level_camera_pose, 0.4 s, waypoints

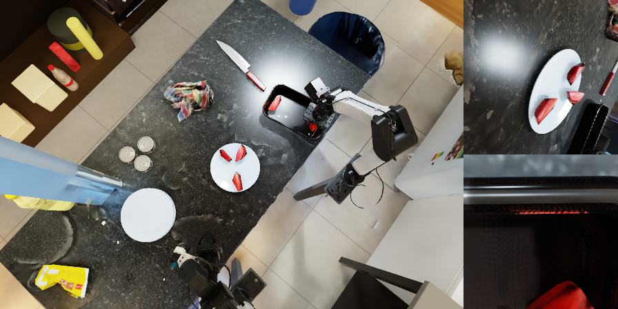R 336 1116 394, 0 100 0, 87 0 -49, 52. L -77 980 -47, -6 65 76, -7 -76 64, 19. Camera 1143, 0 97 23, 100 0 0
R584779348500600500587500451052 L481745238494565576493424564019

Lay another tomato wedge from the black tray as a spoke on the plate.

R584779348500600499587500451047 L481745238495565576493424564020
